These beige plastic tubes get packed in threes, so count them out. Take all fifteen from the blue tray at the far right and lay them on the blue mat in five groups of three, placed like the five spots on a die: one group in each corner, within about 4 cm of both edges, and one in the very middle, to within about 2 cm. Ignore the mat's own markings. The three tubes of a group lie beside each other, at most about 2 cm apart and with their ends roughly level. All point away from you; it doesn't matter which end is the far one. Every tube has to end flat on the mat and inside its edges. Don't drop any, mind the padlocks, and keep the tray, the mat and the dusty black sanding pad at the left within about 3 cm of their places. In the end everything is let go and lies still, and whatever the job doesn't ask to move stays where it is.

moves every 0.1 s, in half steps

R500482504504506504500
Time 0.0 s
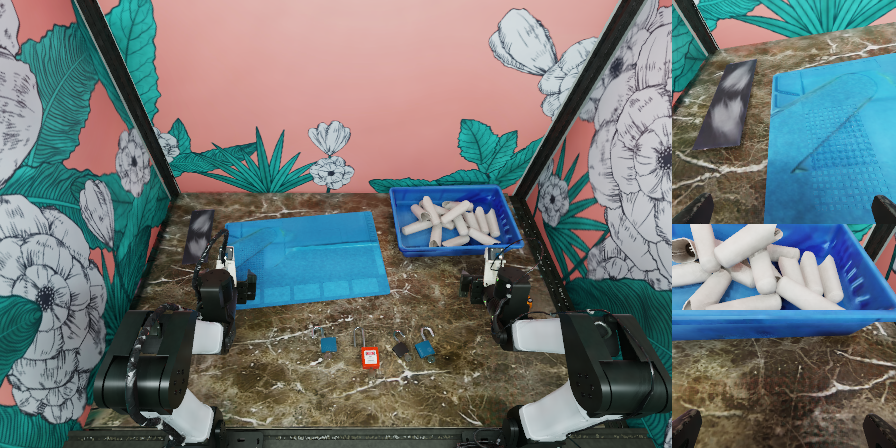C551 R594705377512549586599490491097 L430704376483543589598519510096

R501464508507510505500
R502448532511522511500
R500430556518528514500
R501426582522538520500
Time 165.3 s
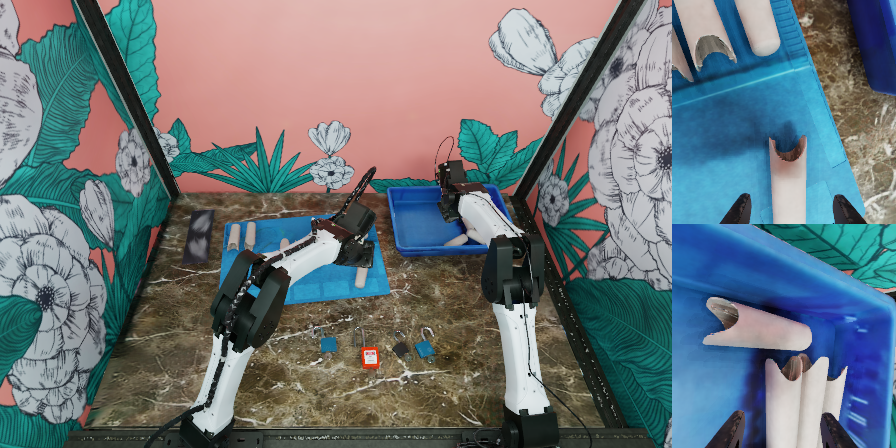C551 R594707434544574551583444510045 L516708389530587539595478476049

R506500503 L498508496
R504500504 L496508496
L496508496
L496508496
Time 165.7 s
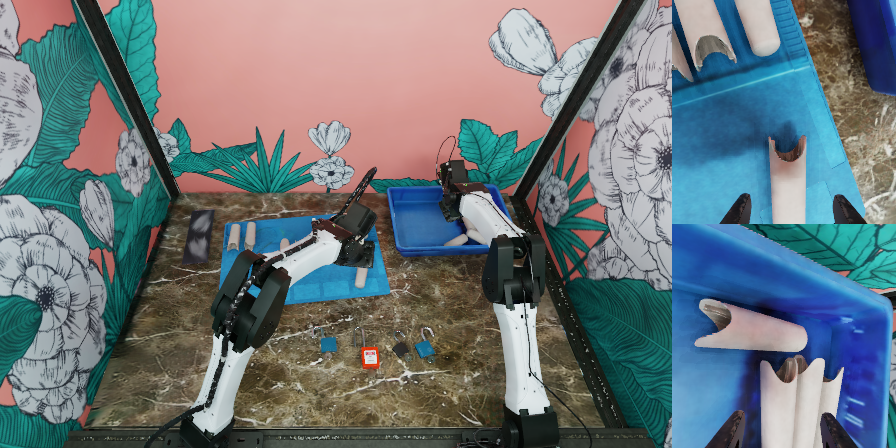C551 R595707434544574551582444510045 L516708389529587540595479477049

L496508496
R498504498 L496508496
R498504498 L496510496
R498504498 L496508496
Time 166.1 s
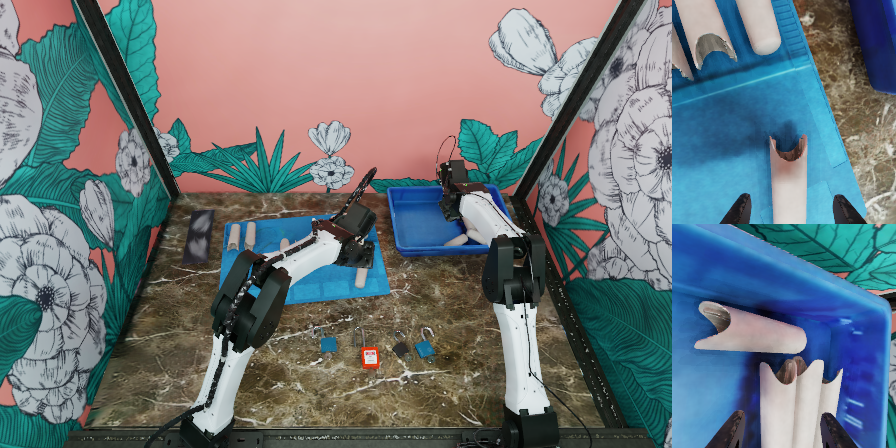C551 R595707435544574552582444509045 L516708388529587539595479477049

R498504496 L498506496
R498504496 L498504498
R498504496 L498504498
R498504496 L498504498
R498504496 L498504498
hold
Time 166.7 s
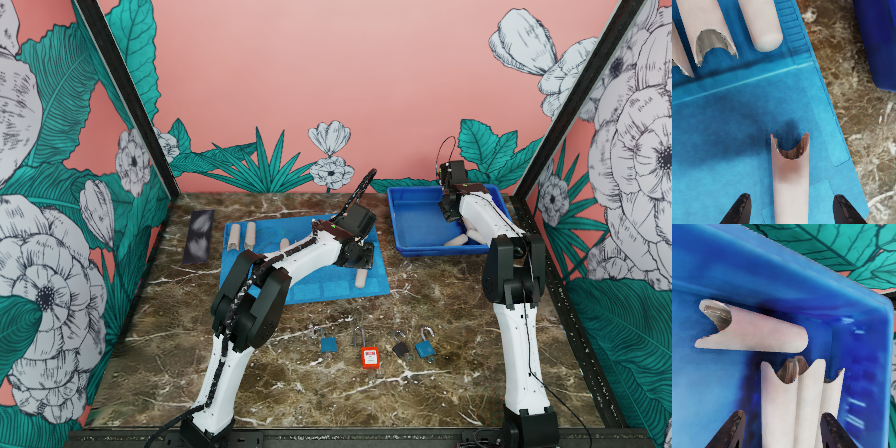C551 R595707434544574551582444510045 L516709388529587539595479477049

hold
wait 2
R508510501
R517520504
R525538503496502498500 L503514494496498502500
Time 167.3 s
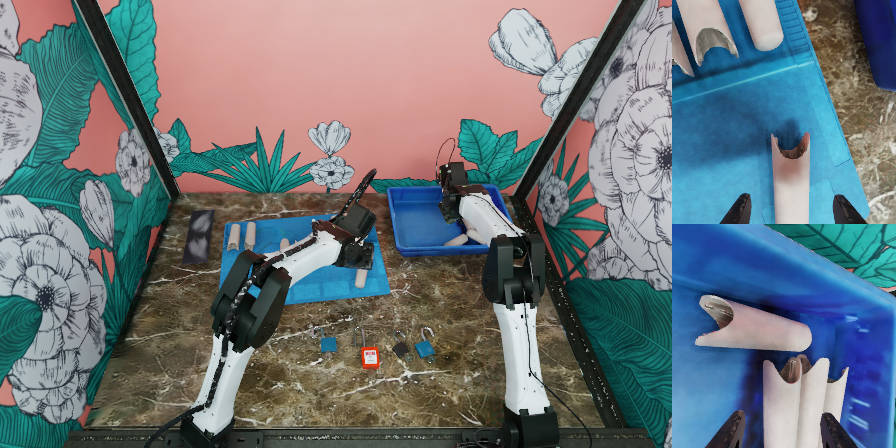C551 R595709434544574551582444510045 L516709388529588539595479477049

R535550504494502499500 L505528489493498505500
R529544505 L505526489493498505500
R521530504 L506534485491498505500
R511514505500500500500 L504530483490498503500
